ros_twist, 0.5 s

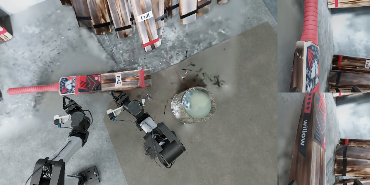R 356 -106 103, 83 49 -25, 33 -8 94, 65. L 428 139 108, 93 28 -22, 25 -6 97, 61. Camera 176 -181 947, 16 -7 -98, -39 -92 0

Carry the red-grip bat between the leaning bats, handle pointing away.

right_twist: {linear: {x: 0.009, y: 0.001, z: -0.020}, angular: {x: 0.00, y: 0.05, z: -0.04}}
right_gripper: {position: 0.066}
left_twist: {linear: {x: 0.014, y: -0.009, z: -0.020}, angular: {x: 0.02, y: 0.08, z: -0.06}}
left_gripper: {position: 0.062}
